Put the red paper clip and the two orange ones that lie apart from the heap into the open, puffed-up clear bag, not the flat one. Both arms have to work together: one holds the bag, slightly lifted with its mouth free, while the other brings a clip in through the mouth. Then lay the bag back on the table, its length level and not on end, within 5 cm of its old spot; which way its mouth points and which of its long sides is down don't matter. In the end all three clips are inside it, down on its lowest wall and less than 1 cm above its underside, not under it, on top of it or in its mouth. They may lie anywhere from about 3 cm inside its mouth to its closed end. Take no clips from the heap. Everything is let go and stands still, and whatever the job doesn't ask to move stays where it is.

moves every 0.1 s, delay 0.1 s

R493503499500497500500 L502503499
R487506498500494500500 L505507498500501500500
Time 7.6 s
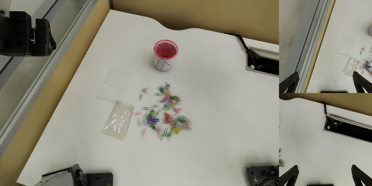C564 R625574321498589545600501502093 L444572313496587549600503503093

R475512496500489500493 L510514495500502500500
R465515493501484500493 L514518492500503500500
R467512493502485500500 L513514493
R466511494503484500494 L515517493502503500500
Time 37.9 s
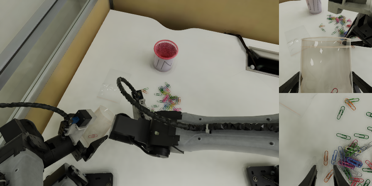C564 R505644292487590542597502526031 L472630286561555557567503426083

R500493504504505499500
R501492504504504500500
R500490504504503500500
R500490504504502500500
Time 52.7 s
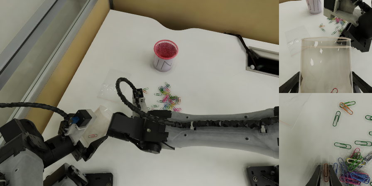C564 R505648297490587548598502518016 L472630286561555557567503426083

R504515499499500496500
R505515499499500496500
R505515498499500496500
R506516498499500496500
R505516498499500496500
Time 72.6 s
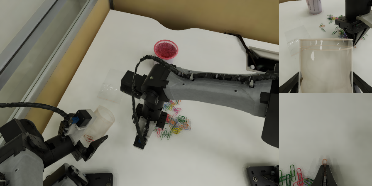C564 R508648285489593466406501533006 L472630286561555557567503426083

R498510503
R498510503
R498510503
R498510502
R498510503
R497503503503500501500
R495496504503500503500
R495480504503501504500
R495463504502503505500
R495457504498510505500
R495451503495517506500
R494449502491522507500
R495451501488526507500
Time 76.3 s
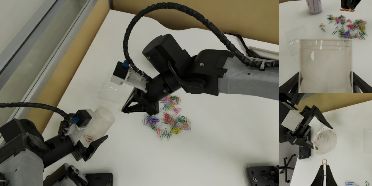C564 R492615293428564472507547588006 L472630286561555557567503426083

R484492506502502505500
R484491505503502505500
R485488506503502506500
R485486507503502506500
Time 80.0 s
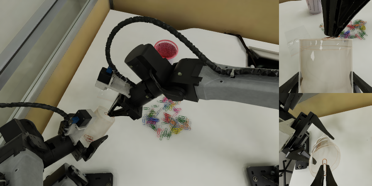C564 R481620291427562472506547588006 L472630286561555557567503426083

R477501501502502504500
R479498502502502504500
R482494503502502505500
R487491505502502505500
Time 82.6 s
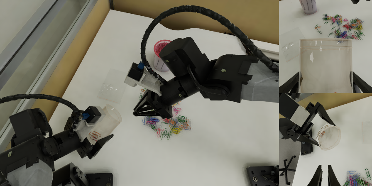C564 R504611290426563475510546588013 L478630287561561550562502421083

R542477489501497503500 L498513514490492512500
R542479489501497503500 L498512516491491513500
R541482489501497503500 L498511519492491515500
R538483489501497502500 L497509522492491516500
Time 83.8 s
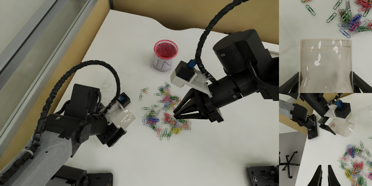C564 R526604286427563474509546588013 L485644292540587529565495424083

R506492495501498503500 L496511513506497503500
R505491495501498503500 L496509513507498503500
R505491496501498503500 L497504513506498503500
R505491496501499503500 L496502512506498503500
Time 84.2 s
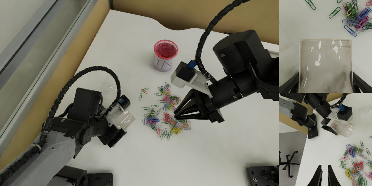C564 R526604286427563474509546588013 L485647293540587530566496425083

R505491496501499504500 L496500511505498503514
R504491496501499504500 L496500509505498503511
R504491496501499504500 L496500508504498503507
R504490497501499504500 L496500508504498503500
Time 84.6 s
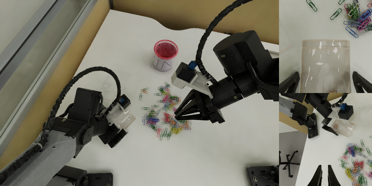C564 R527605286427564474509546588013 L485647294540586531566497425092

R504490497501499504500 L496501507504498503500
R503490497501499504500 L496501507504498503500
R503490497501499504500 L496495507504498503500
R503490497501499504500 L496490507504499503500
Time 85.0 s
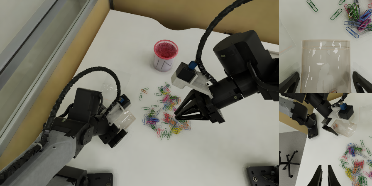C564 R527605286427564474509546588013 L485647294540586531566496425092

R503490497501499504500 L496477507504499504500
R503490497501499504500 L496465509504499504500
R503491498501499503500 L496454510504499503500
R502495499 L495454506503498504500
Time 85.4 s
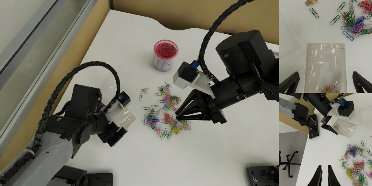C564 R527602285426562474507546588013 L485638295540585534566498425092

L494464501500498504500
L494471498499499504500
L494475499499499504500
L494477501500499504500
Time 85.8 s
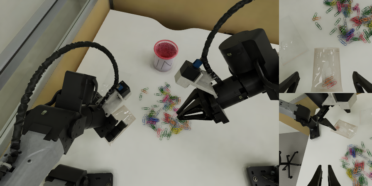C564 R527602285426561474507546589013 L485628295540586532566498425092

L495479503502499504500
L495482503503499503500
L495484504503499503500
L495484506504498503500
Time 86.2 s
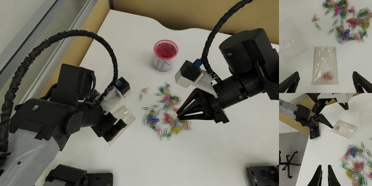C564 R527602285425561474506546589013 L485623294540587531566496425092

L497484507504499503500
L497485507505499503500
L496485508505499503500
L496485508505499503500
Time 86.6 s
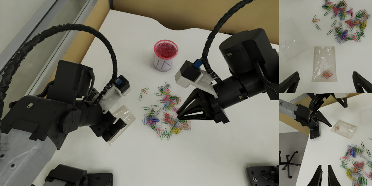C564 R527602285425561474506546589013 L485620293540587530566496425092

L496487508505499503500
L496490508505498503500
L496493508505498503500
L496493509505499503500
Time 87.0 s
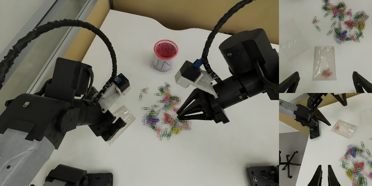C564 R527602285426561474507546589013 L485619293540587530566496425092

L496493509505499503500
L496493509505499503500
L496493509505498503500
L496493510505498503500
L496493510505499503500
L496493510505499503500
L496493510505499503500
L497493510505499503500
L497493510505499503500
L497494509505499503500
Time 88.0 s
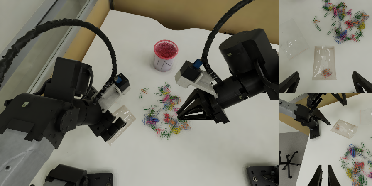C564 R527602285426561474507546589013 L485618294539587531566497425092

L497496508504499502500
L497496507504499502500
L498496507504499502500
L498496507504499502500
L497496507504499502500
L497496507504499502500
L498496507504499502500
L498496507504499502500
L497496507504499502500
L497496507504499502500
L498496507504499502500
L498496507504499502500
L498496507504499502500
L497496507504499502500
L497496507504499502500
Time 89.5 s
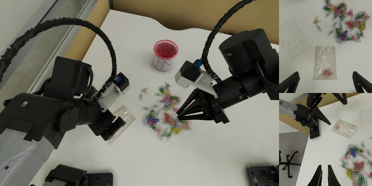C564 R527602285426561474507546589013 L484618294538587531566498425092

L498496507504499502500
L499496507504499501500
L499496507504499501500
L499495507504500501500
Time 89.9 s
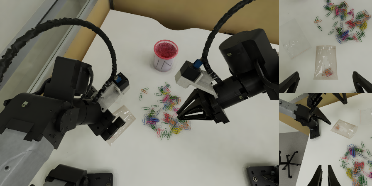C564 R527602285426561474507546589013 L484618294538587532567498425092

L499496506504500501500
L499496506503500501500
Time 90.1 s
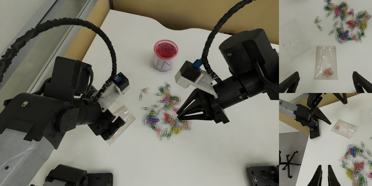C564 R527602285426561474507546589013 L484618294538587532567498425092

done
